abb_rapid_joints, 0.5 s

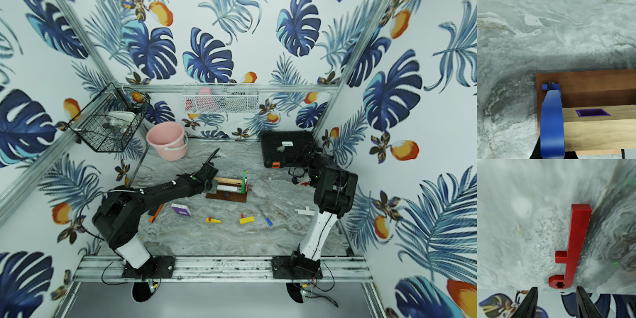R joints -18 124 92 -50 19 -113, 400 -493 26, 1 -34 -94, 100 5 -1, 40. L joints -31 103 65 -23 -14 -23, 362 85 67, 51 -8 -86, -15 -99 0, 13. Camera -56 -61 808, 63 0 -78, 0 -100 0
T_ROB_R: MoveAbsJ [-18.4,124.2,91.6,-49.7,19.4,-113.0], vmax, fine, tool0;
T_ROB_R: g_MoveTo 39.9;
T_ROB_L: MoveAbsJ [-30.7,102.8,64.8,-23.0,-14.2,-23.5], vmax, fine, tool0;
T_ROB_L: g_MoveTo 12.5;

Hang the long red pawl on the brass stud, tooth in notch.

T_ROB_R: MoveAbsJ [-19.2,125.2,90.7,-46.7,18.8,-114.1], vmax, fine, tool0;
T_ROB_R: g_MoveTo 40.9;
T_ROB_L: g_MoveTo 0.0;
